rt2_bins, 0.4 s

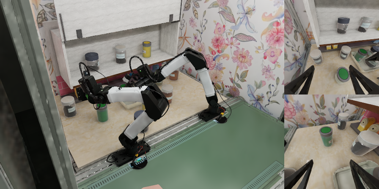R 327 147 130, 21 87 -44, 97 -25 -2, 85. L 319 374 252, 94 -20 -29, -20 -98 3, 84. Camera -668 694 866, 69 -47 -54, -56 -83 0

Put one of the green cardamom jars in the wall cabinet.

0 127 142 118 128 127 139 18 131 128 132 129 127 131 20
